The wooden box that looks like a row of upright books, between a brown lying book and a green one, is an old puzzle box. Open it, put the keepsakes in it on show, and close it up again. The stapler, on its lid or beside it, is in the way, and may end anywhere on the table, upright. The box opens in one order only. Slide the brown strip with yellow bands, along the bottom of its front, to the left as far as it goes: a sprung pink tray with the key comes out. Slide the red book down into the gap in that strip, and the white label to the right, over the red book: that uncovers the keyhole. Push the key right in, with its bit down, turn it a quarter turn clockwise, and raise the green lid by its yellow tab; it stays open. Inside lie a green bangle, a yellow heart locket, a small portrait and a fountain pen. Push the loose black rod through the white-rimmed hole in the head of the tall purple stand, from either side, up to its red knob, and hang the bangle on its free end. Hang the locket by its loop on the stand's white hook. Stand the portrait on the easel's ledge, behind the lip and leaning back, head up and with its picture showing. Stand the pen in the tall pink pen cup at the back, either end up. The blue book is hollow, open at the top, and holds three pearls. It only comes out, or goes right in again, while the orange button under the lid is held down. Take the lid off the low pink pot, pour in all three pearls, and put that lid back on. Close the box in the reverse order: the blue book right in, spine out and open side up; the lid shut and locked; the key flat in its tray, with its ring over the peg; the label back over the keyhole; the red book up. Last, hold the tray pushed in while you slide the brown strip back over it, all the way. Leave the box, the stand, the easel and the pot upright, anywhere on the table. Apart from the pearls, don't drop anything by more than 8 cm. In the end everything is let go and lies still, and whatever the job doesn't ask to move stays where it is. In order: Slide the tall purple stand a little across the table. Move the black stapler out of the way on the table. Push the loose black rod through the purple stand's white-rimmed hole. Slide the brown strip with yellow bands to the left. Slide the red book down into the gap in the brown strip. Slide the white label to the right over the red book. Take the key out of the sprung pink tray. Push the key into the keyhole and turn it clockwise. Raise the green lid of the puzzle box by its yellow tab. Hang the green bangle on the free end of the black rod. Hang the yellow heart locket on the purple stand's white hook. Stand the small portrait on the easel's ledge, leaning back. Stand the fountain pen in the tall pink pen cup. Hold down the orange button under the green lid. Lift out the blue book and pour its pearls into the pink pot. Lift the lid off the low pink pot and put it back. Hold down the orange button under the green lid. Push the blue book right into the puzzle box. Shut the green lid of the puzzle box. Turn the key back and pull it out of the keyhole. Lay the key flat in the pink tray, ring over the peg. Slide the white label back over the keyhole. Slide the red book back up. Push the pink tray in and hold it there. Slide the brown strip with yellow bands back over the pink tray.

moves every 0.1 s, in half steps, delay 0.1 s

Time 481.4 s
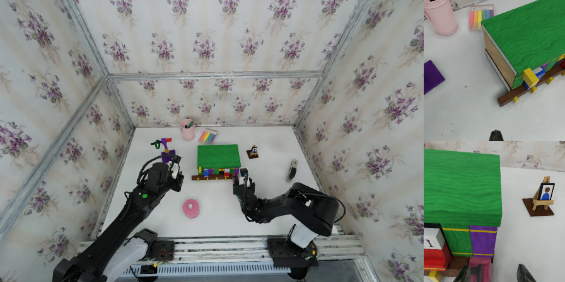C550 R541704362497528596600493505045 L469680351533559573591500459000

R489482520514500511500
R489472520511500512500
R486474520510500510500
R486484517507498508500
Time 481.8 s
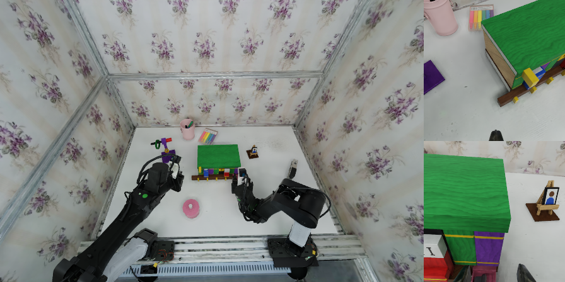C550 R539702365496524597600496505045 L469680351533559573591500459000

R491492511503498505500
R491492511503498505500
R487492513503498505500
R488494511
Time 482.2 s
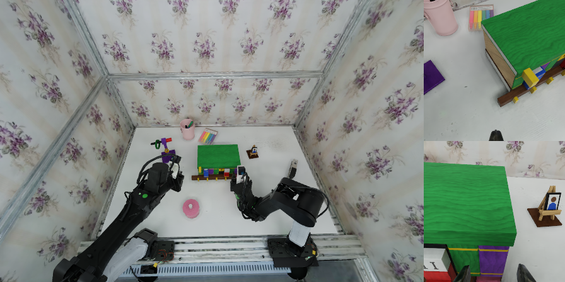C550 R538702366497523597600496504045 L469680351533559573591500459000

R492498507
R497498503
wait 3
R496498502
R496498502
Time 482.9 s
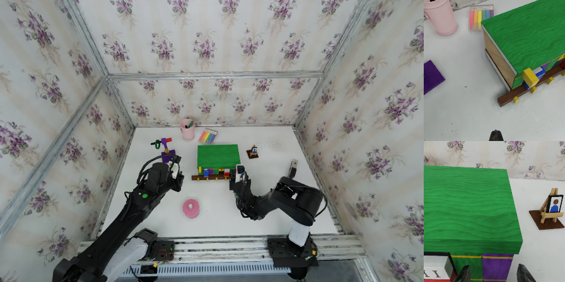C550 R538701367497523597600497504045 L469680351533559573591500459000

hold
hold
hold
hold
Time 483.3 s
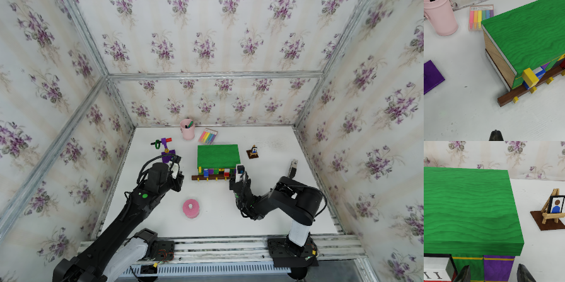C550 R537701367496522597600498505045 L469680351533559573591500459000

hold
hold
hold
hold
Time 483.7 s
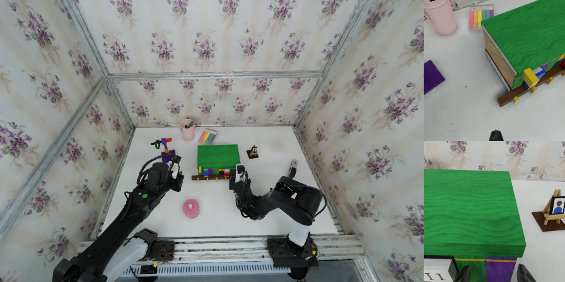C550 R537701367495522597600498505045 L469680351533559573591500459000

R500504497
R495504496
R487504497
R478502498500502500500
R472498500
R468498498
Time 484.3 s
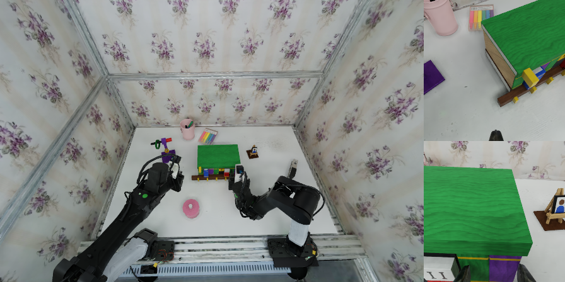C550 R534702368495522597600498506045 L469680351533559573591500459000

R471500497
R473500496
R475500496
R478500495
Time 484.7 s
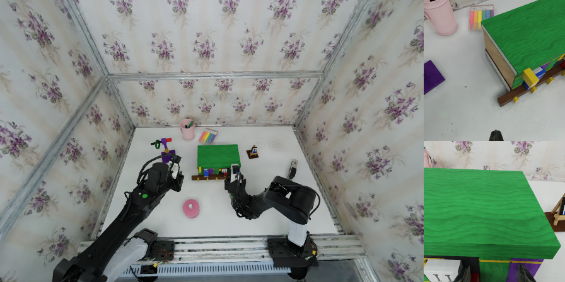C550 R531702368496522598600498505045 L469680351533559573591500459000

R478500495
R475500496
R478500495
R480500496
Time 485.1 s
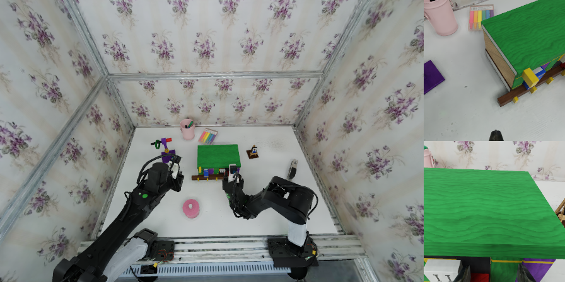C550 R528702367496522598600498504045 L469680351533559573591500459000

R487500497
R490500497
R490500497
R490500497
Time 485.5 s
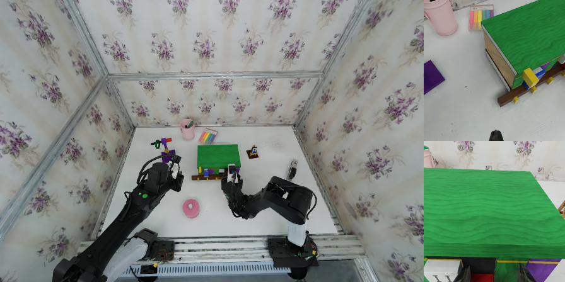C550 R528702368497522598600498504045 L469680351533559573591500459000

R490500497
R490500497
R490500497
R491500498
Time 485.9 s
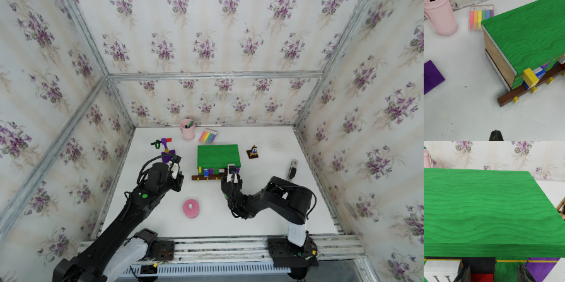C550 R528702367499522598600497502045 L469680351533559573591500459000

R491500498
R491500498
R491500498
R491500498
R491500498
R491500498
R493500499
R493500499
R494500498
R493500499
R493500499
R493500499
R493500499
R493500499
R493500499
R494500498
R494500498
R498500490
R499502482
R498510455494496501500
R496516432490494500500
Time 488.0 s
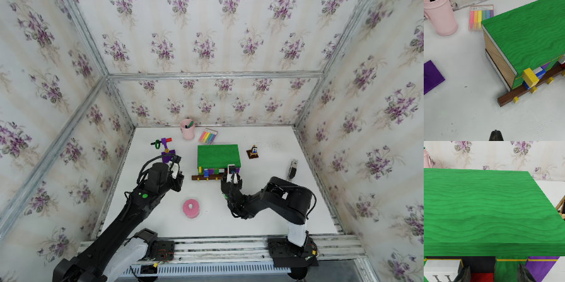C550 R528702366499522598600497502045 L469680351533559573591500459000

R497514436490494500500
R520510459486506499500
R541516484481516498500
R541520487477518494500
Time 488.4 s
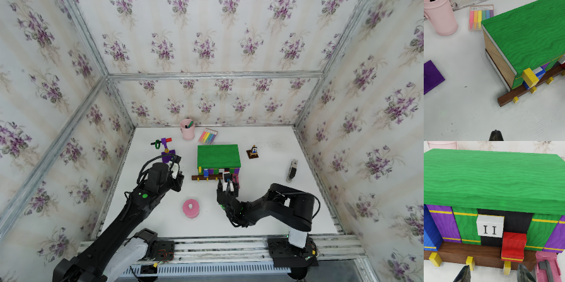C550 R521706356489532594599499512045 L469680351533559573591500459000

R534518489475518496500
R533518501481516495500
R537520512487516494500
R541518520492514491500
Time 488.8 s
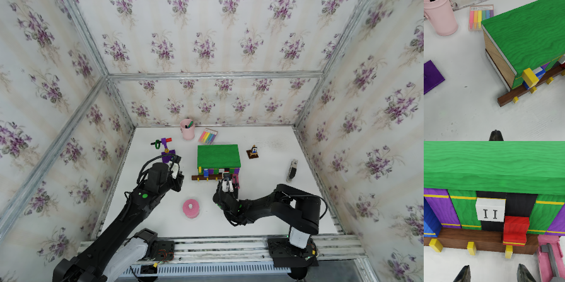C550 R520708354489542590599501512045 L469680351533559573591500459000

R538514523495514493500
R537512527498514493500
R536510522501514493500
R538508523501514493500
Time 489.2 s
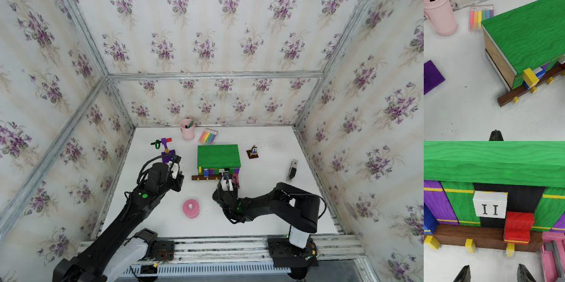C550 R520711356489545589599501512045 L469680351533559573591500459000

R537506525503514493500
R537504527505516494500
R537500525505516494500
R535494520507514495500
